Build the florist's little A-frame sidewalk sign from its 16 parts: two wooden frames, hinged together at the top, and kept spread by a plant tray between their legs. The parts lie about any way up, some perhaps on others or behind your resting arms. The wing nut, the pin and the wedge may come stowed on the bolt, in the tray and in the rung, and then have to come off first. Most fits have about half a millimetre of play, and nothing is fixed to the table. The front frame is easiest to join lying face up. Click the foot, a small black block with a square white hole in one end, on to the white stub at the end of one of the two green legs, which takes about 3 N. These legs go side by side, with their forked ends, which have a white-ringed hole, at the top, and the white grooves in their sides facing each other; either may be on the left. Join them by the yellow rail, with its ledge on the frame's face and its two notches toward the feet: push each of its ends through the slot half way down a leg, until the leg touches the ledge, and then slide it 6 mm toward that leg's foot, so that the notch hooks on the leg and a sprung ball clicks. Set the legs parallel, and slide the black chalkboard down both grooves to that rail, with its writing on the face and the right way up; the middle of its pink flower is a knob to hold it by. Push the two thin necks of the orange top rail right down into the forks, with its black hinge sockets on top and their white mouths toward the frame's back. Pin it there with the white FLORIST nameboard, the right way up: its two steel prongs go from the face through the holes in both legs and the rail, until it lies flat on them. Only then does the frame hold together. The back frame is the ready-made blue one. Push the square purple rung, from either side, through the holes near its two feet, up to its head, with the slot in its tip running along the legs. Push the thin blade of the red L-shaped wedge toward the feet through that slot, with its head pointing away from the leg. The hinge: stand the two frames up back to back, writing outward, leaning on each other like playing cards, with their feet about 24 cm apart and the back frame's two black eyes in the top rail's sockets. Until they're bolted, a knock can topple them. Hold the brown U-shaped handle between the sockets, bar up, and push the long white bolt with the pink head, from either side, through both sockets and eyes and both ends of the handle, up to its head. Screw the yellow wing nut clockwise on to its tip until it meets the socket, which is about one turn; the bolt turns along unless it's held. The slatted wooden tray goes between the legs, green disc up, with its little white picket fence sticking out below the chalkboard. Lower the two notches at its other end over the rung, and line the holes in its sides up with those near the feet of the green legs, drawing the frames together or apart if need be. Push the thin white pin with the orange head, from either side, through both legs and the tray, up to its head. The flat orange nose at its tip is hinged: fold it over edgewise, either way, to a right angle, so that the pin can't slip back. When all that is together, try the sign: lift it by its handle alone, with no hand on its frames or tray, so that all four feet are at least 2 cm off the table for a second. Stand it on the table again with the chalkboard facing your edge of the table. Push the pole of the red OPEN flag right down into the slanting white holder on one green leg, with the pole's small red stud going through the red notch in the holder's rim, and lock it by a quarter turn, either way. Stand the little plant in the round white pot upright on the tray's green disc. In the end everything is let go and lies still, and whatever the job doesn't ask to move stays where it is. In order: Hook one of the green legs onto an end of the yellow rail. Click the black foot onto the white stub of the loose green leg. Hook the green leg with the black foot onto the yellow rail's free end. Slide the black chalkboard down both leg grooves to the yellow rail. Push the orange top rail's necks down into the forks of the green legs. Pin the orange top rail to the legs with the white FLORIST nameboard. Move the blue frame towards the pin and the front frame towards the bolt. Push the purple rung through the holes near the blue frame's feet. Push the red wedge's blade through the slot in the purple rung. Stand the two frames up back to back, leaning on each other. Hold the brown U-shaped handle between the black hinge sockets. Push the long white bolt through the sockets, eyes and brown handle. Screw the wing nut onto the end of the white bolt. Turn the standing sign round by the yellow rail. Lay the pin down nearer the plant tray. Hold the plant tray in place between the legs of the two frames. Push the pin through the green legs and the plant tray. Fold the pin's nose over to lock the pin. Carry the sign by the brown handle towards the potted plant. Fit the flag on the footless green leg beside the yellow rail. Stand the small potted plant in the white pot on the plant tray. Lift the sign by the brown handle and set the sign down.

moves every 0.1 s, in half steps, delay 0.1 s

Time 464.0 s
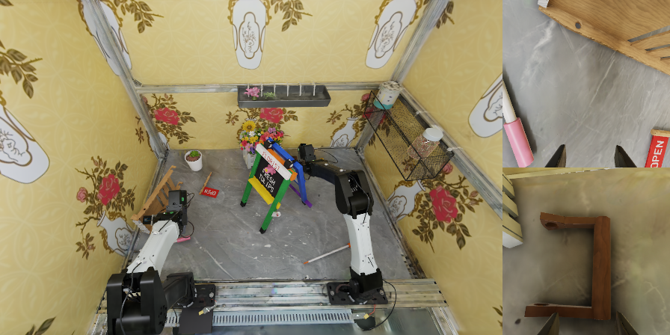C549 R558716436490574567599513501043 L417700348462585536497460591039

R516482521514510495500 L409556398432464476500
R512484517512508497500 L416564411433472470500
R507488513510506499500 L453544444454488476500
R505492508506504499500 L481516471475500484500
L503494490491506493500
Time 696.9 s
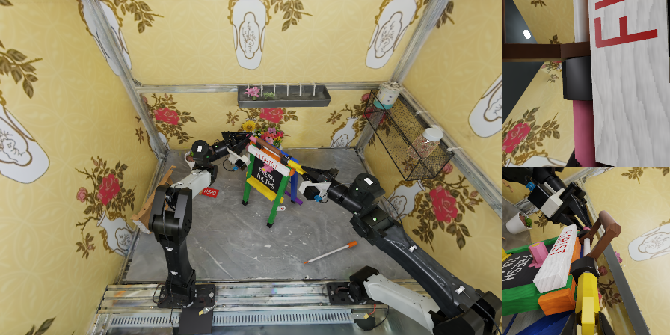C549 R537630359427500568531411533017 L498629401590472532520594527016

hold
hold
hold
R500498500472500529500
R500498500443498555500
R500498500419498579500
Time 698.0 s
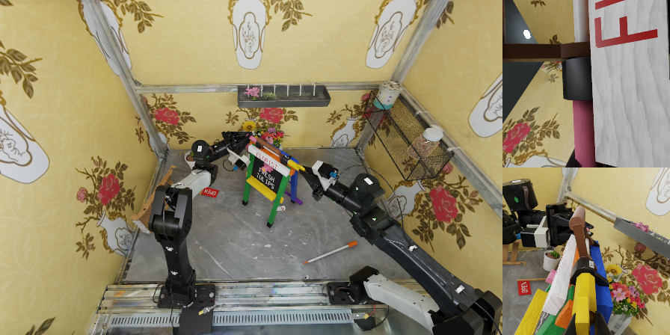C549 R537630360427499568566473570013 L498629401590472532520594527016

R500500502393496604500
R500498502393496604507
R498498502393496604500
R498498500393496604507
R498498500422498575500
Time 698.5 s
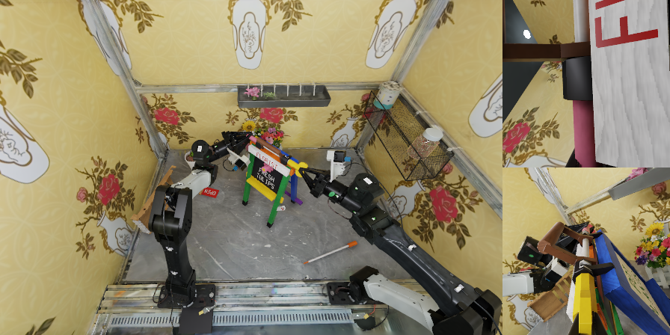C549 R537630360427498569556557560009 L498629401590472532519594527016

R500498502450500547507
R502500502474502524500
R502500504485502513500
R502500502493502507500
R502500502494502505500
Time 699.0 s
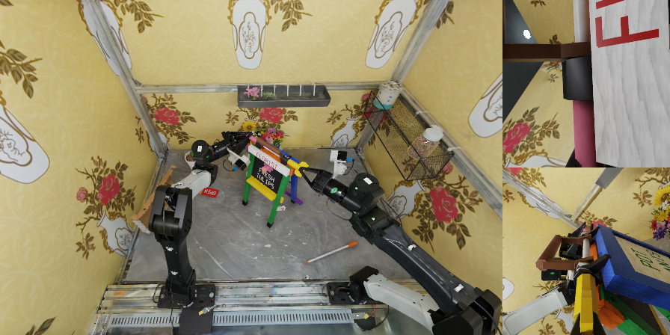C549 R537630360427498569537583542007 L498629401590472532519594527016

hold
hold
hold
R502500502502502498507
R502500502476502522500
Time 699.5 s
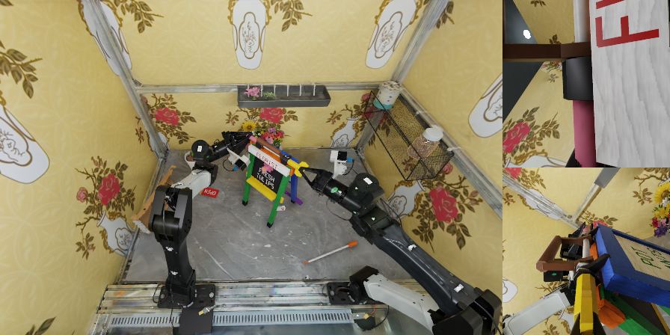C549 R537630360427498569536584540007 L498629401590472532519594527016

R502500502450500549500
R502500502430498568500
R502500502418498577500
R502500502439498558500
R502500502461500536500
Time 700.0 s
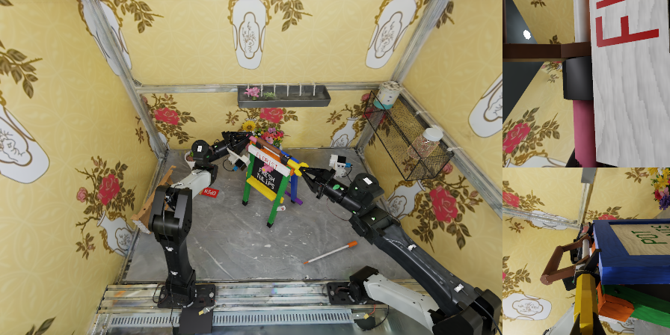C549 R537630360428498569508599511007 L498629401590472532519594527016

R500500502479500518500
R500500500491500509500
R502500502494502505500
hold
hold
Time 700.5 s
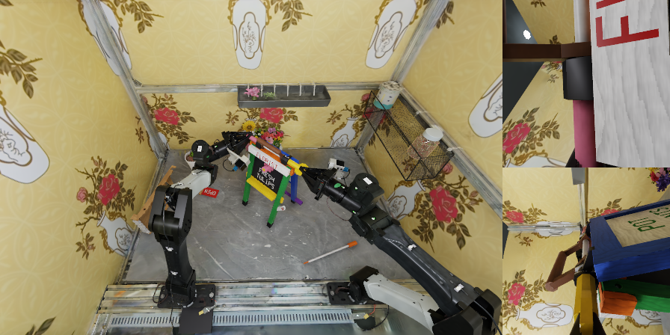C549 R537630360428498569496600499007 L498629401590472532519594527016

hold
hold
R502500502502502498529 L500500502500498500514
R502500502500502500529 L500500500500498500513
R498498498502498500517 L498500502498498498508
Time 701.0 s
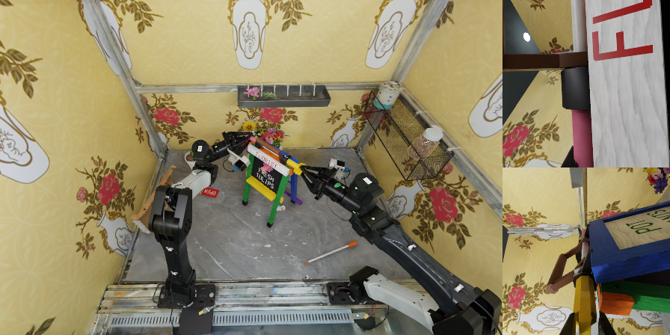C549 R538631361430499571496600498027 L499629400591473531519594528025

R495496494 L494496505
R495496494 L494494505
R495496494 L494494505
R501496488 L486496501
R507496483 L480498500
R512496477 L474500496
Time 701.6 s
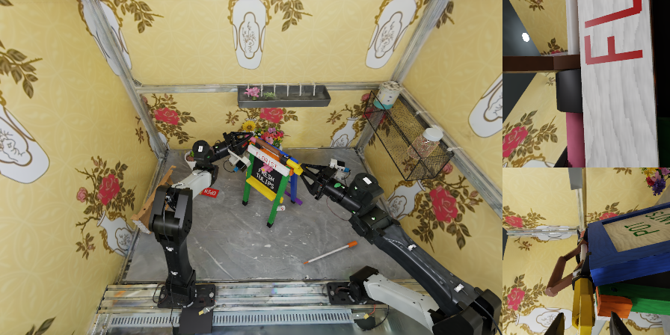C549 R538631361429499571496600497035 L499630400591473531519595526029

R518500474 L469498493
R523508470 L459502490
R527520468 L451504486
R529528467494498495500 L446504485
R527530468494496495500 L448504484
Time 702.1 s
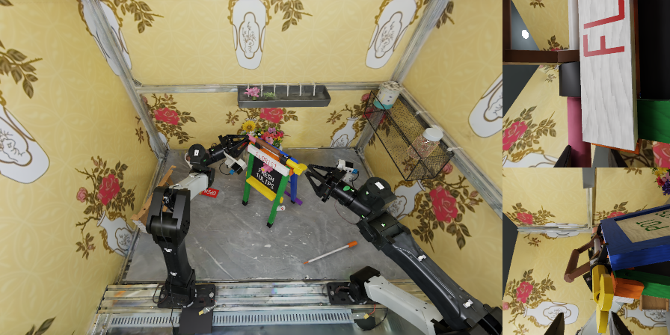C549 R543627356430495571494600502035 L494632399591473532519595525029

R522530472492496495500 L456500484
R516534477492496495500 L462496483506500499500
R510534479492496495500 L469492485508500499500
R509534483492496495500 L471490486508500499500
R509532485494496495500 L473492488506500499500
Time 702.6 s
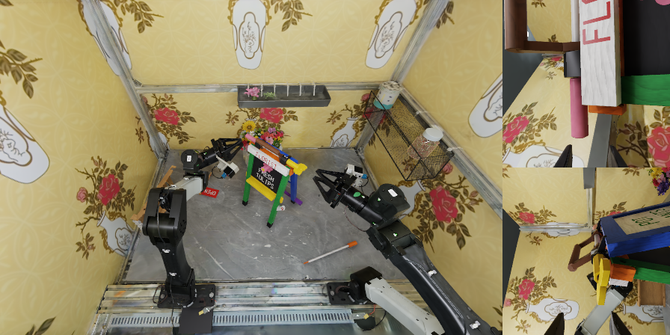C549 R548627351430495571495600502035 L488634397591473532519595525029

R511530487494496497500 L471496490
R511530485494496497500 L471498490
R505528488494496497500 L475496492
R501526490494496497500 L481494494
R497526494494496497500 L486492497
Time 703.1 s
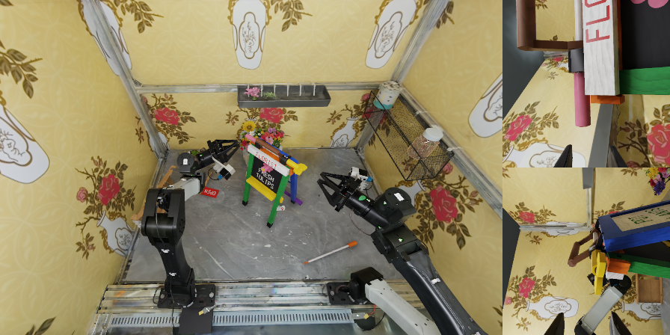C549 R550627348429495571495600502035 L485635395591473532520595525029

R498526498494498497500 L488492497
R498526500494498497500 L488492499
R498524500494498497500 L490494499
R498520500 L494496501
R500512500
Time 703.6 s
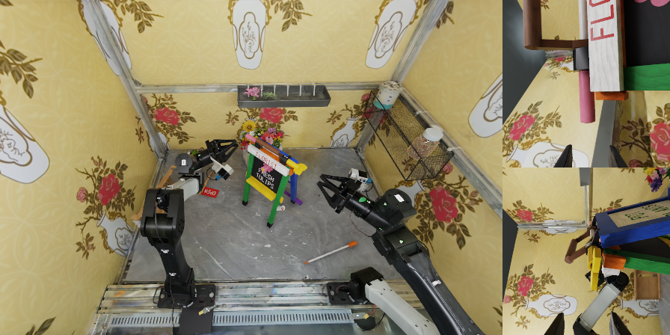C549 R550629348429497570496600500035 L483634395591472532520594527029

R500506500
hold
hold
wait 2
R501538514484506495500 L498524476493500507500
R503580530465512491500 L500548452487502511500
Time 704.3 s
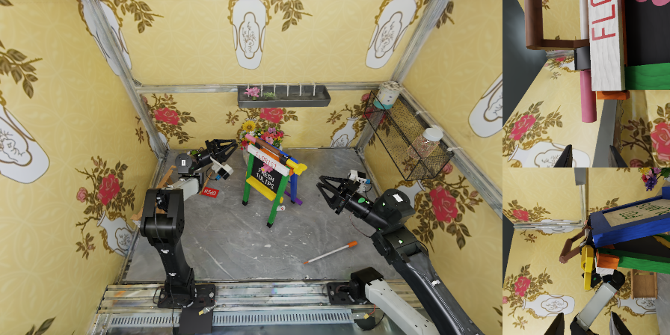C549 R550630348428498570497600499035 L483634395591472532520594526029

R505628540444520485500 L499554424479504518500
R510662545432526478500 L503544413480504520500
R517680533425530472500 L512538413476504522500
R528682520425534468500 L523542420470504523500
R538680499426534462500 L539574436464506525500
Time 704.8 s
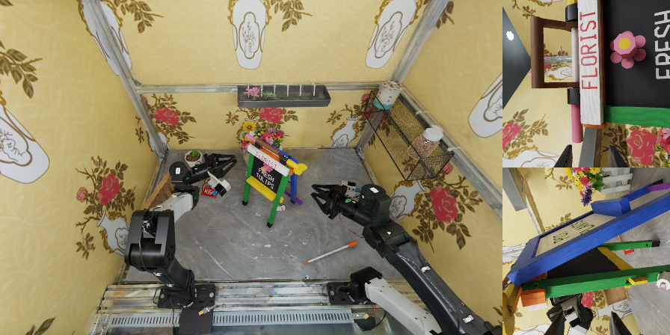C549 R550654353437530571507594466035 L483638378593484533511598516029

R547678484428534458500 L552608449458506528500
R559674465430534452500 L559650467454508530500
R568672450429532446500 L558672477457506532500
R582656431432530438500 L552670494466504529512
R591646418432528432500 L547662508474504524512
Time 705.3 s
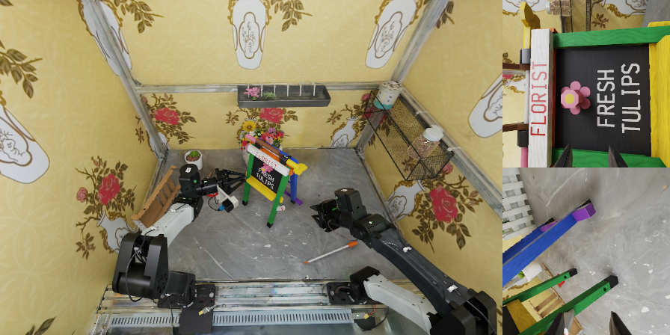C549 R557686349462574555521565427035 L492654368595504530497600496032

R608628402433524424500 L531618511483502517507
R621614391434522415500 L517568507493502511500
R627588387438516413500 L508524499503502506500
R629566386442512413500 L508512497504504504500
R601534417462508435500 L510512497
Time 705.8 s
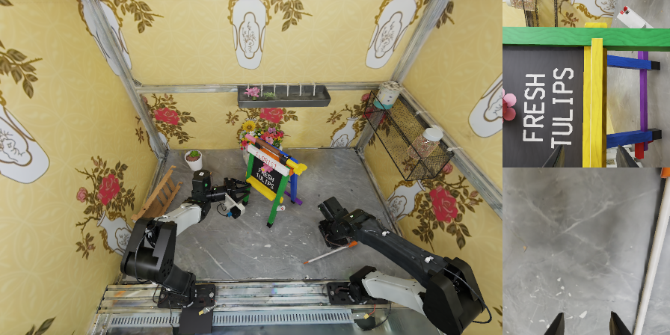C549 R573708333503597522533520408035 L496671369594515529488598487041

R572512448478506456500 L510512497
R546498470489506471500 L508512497
R532496481494506478500 L506510499
R527498484494504482500 L504508500
R527498484495504484500 L502504500
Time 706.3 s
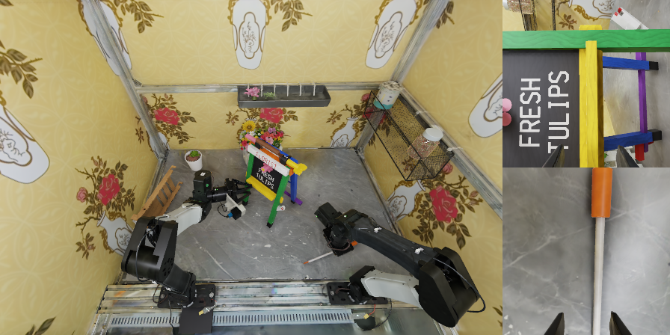C549 R580711326520597512534504406035 L497672369595516528487598488041

R521498486495504486500
R515498489495502490500
R507500493497502494500
hold
hold
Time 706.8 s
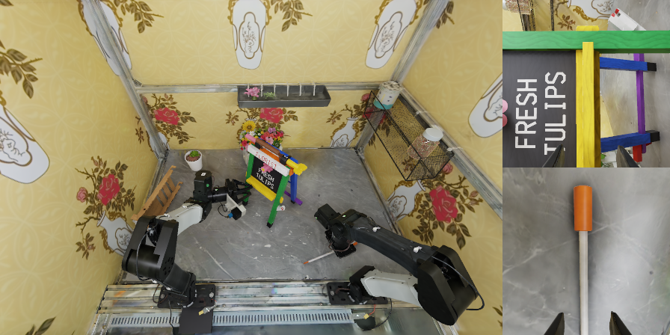C549 R583711325527596509532500405035 L497673369595516528487598488041

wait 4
L516498503500500498500
L533500505500502496500
L531498505
L529494514
L524486518506494497500
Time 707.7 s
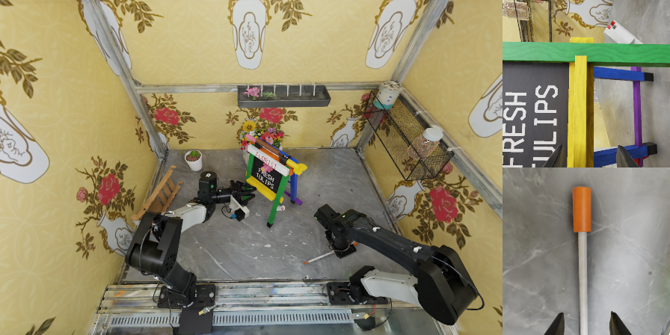C549 R583711324528596509532500405035 L501675368596517524487598485041

L526486520506494497500
L523488516504494498500
L517490517504494498500
L514490517504494498500
L516490517506494497500
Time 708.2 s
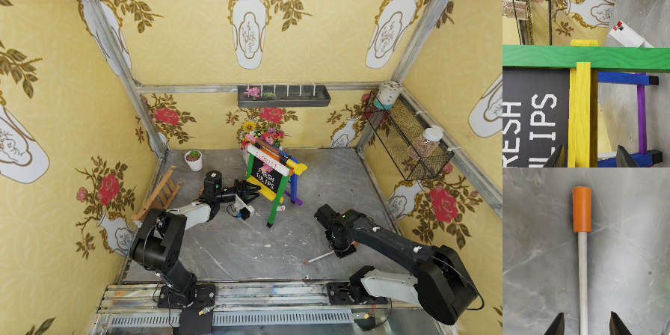C549 R583711324528596509532500405035 L505675369596516524487598485041

L517490517506494497500
L515490515506496497500
L509488515506496497500
L503486514506494497500
L501486510506494497500
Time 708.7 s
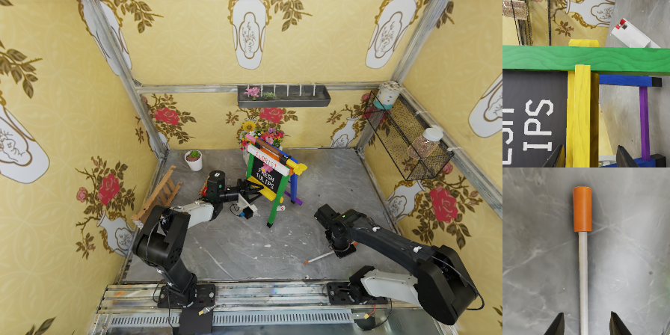C549 R583711325527596509532500405035 L508675370596516524487598485041

L503488508504496498500
L503488508504496498500
L501490506
L501492506
L500494504
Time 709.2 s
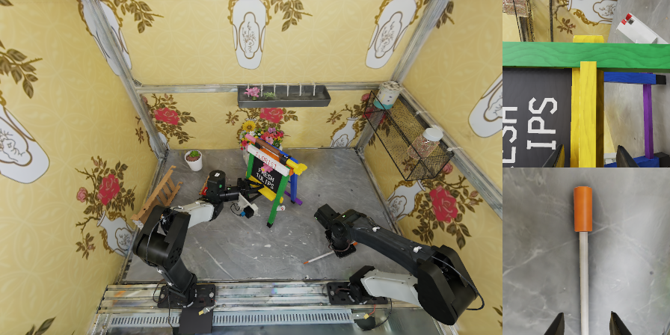C549 R583711325527596509532500405035 L508674371595515526488598486041

L500496502
hold
hold
hold
L500500498500500500460
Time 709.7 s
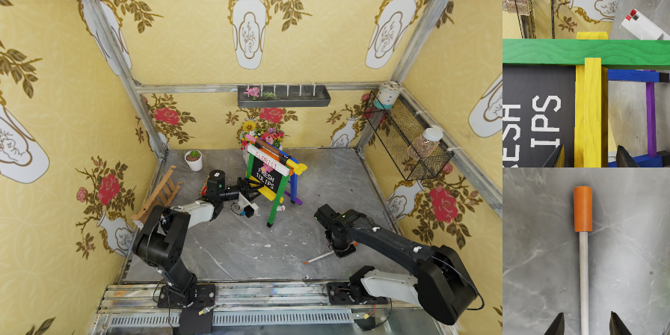C549 R583711325527596509532500405035 L508674371595515527489598487041

L500500498500500500460
L500500500500500500480
L500498500502500500491
L500498500502500500491
L500498498502500500491
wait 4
L493498493496500504491
L485496485493500507491
L478496476487498511491
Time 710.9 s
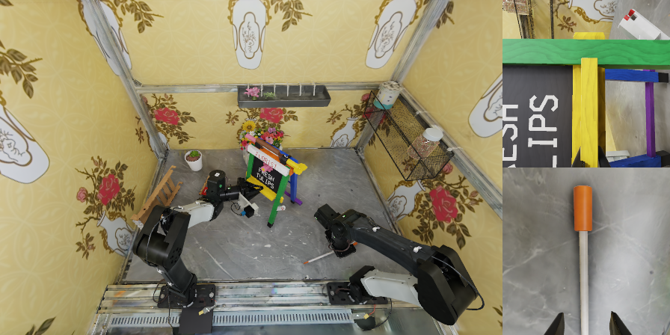C549 R583711325527596509532500405035 L508674371595516527488598486010

L475498466483496514491
L477498462483496514491
L475498464485494511491
L481500464487492511491
L487500461487488509491
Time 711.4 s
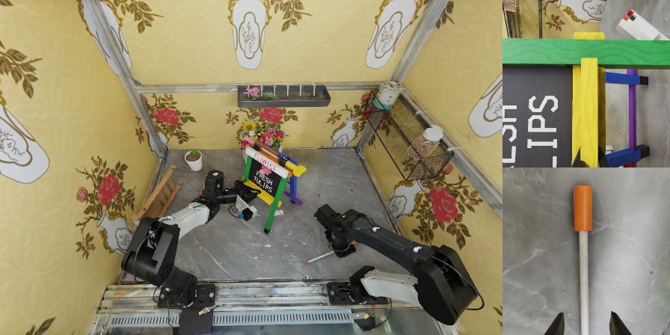C549 R583711325527596509532500405035 L506674366593524528482596478010

L499500460489482507491
L509502461489478507491
L517502466490474505491
L519504470490474505491
L524506478492472503491
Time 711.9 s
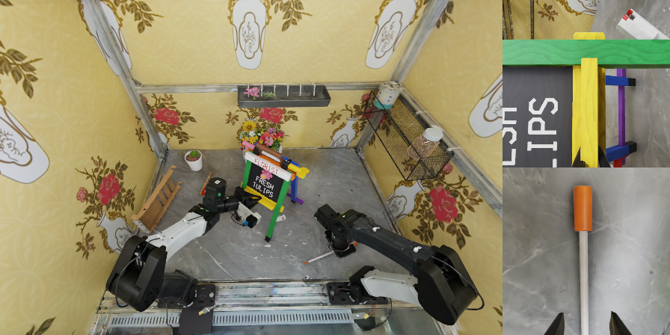C549 R583711325527596509532500405035 L506673359589530535479594471010

L527508484492472503491
L529510489492474501491
L527512492492476501491
L525516490492478501491
L521518490492480501491
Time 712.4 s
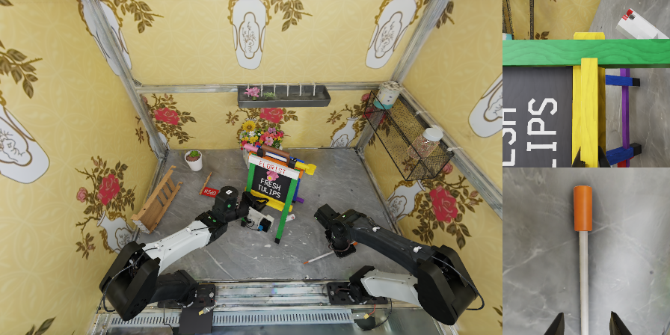C549 R583711325527596509532500405035 L513671355581532550484593467010

L517518490492484501491
L513520493492488503491
L514520495492490503491
L514520495492490503491
L518520494492490501491
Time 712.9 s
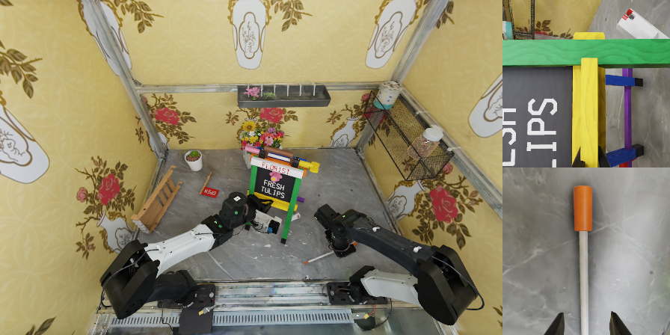C549 R583711325527596509532500405035 L517671354576531557487593465010

L516520497492490503491
L512520497490494503491
L508520497490496503491
L504520500490498503491
L504520500490500503491
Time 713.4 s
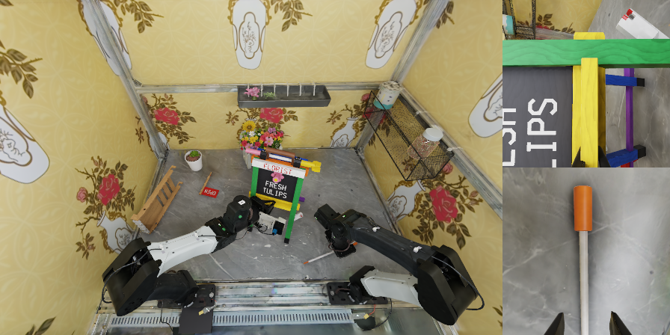C549 R583711325527596509532500405035 L518671353573531561489593466010

L504520500490500503491
L504520500490500503491
L502520498490500503491
L502520496490500503491
L499520494490502503491
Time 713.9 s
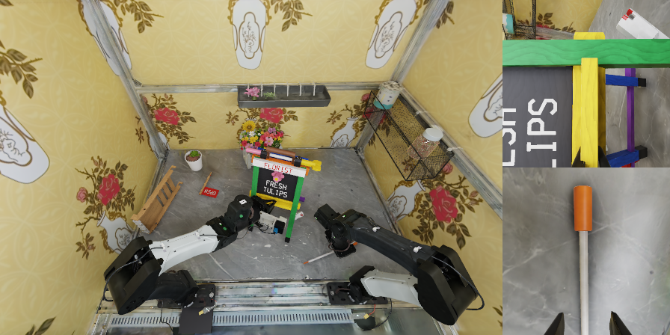C549 R583711325527596509532500405035 L519671354573531561490593465010

L499520494490502503491
L499520494490502503491
L499520494492502503491
L497520494492502503491
R502514502 L497518492492502503491
R505528506500498500500 L497518494492502503491
R504530504 L499518492492502503491
R508534501 L499518492492502503491
R510532503 L499516492494502503491
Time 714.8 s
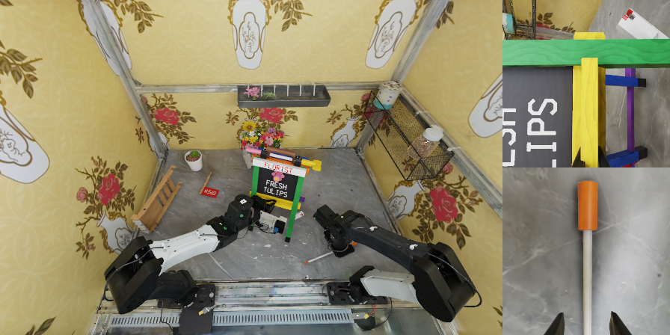C549 R583713325527596510533500406035 L519671354573531561490593465009

R510532503 L499514494494500503491
R510530501 L499514494494500503491
R508524499 L497514494494500503491
R508522499 L497514494494500503491
R510524499 L498514496494500503491
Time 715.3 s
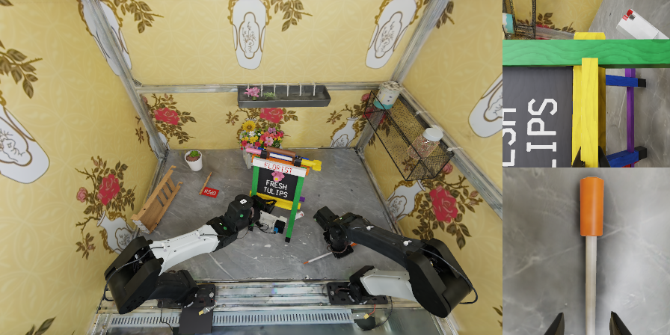C549 R584718326526596510533501406035 L519671354573531561490593465009

R512526497 L498514496
R512522497 L498514496
R510514497 L498512496
R508510497 L498514496
R507508493 L498512496
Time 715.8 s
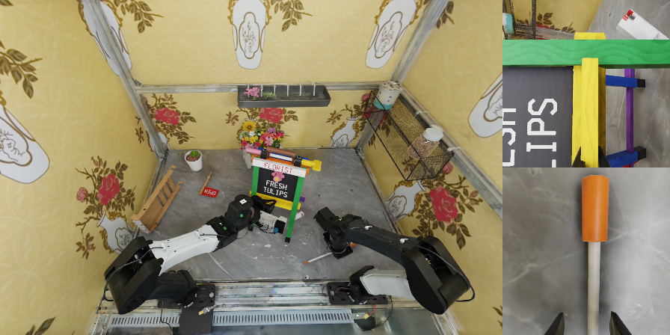C549 R584720327526596510533501406035 L519671354573531561490593464009

R507508491 L498512498
R509508491 L500512498
R507506493 L500512498
R506504495 L498512498
L500512498
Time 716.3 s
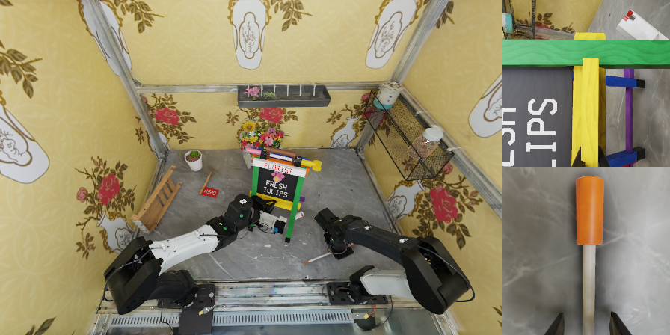C549 R585721326527596510533500406035 L519671354573531560490593464009

L498512498
L498512498
L498512498
L500512498
L500512498
R500500500500500498464 L498512498
R500498502500500498464 L498512498
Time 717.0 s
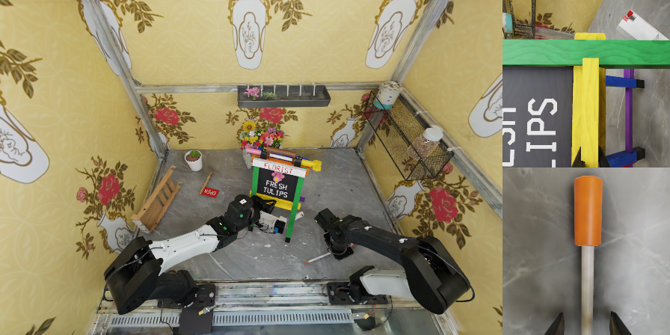C549 R585721326527596509533500406025 L519671354573531560490593464010

R500500500500500498485 L498512498
R500498502502500498494 L498512498
R500498502502500498493 L498512498
R502498502500500498493 L498512498
R502476502 L498512498
R502454502 L498512498
R502438502 L498512498
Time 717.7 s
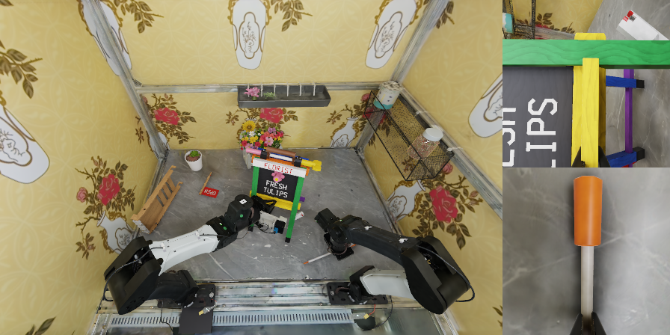C549 R585721326527596509533500406007 L519671354573531560490593464010

R502430502 L498512498
R506450495 L498512498
R507472489 L498510498
R507486489 L498512498
R504490496 L498512498
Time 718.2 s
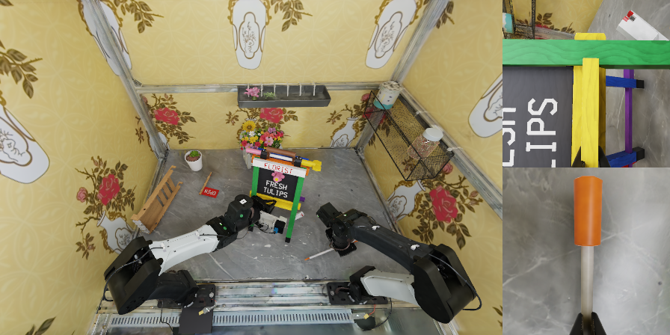C549 R585713326527596509533500406007 L519671354573531560491593464010

R502490500 L498512498
R500490502 L498510498
R500490502 L498512498
R500490504 L498512498
R500494504 L498510498
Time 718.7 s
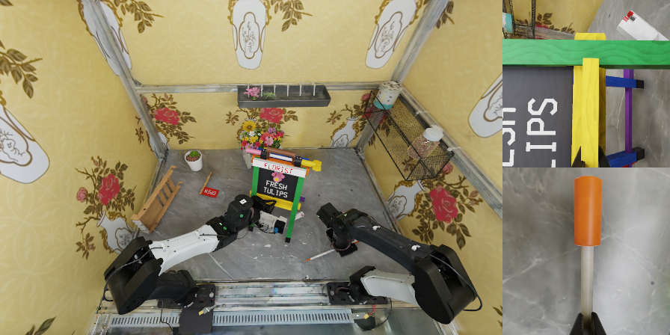C549 R585712326528596508533499406007 L519671354573531560491593464010

L498510498
L498512498
L498510498
L498512498
R512500503500510500493 L504514500498498502491
R525500508500520500493 L512518501498494502491
R545500510500534500493 L525518506498486502491
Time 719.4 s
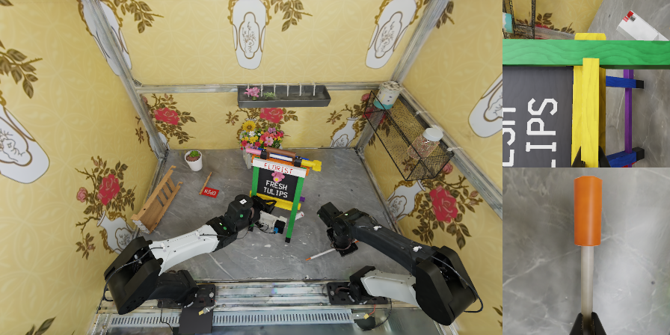C549 R586711326528596509531500405007 L519671353573531560491593463010

R555500511500540500493 L533514509498480502491
R559502509500540500493 L539510513498476500491
R555504507500538500493 L539508515498476502491
R557504505500538500493 L538510517498474502491
R561504505500540500493 L538512517498474502491
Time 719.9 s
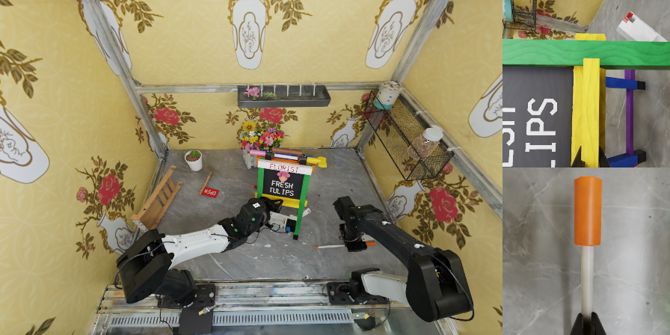C549 R596711327529596501505500400007 L526671354567531567495593463010

R554502503500536500493 L533518515496476502490
R549502504502530500493 L529520514496478502490
R527504506502516500493 L529520516496478502490
R513504507502506500493 L532520517494476503490
R503504508 L534520519494474503490
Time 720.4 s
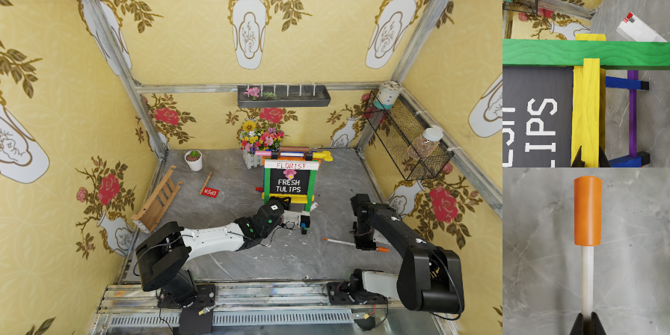C549 R607711326528596493479499402007 L534671357556530577501593463010

R501504508 L534520521494474503490
R501504508 L521522516496482502490
R501504508 L519522514496484502490
R501504508 L517524515496486502490
R501502506 L520522518496486502490
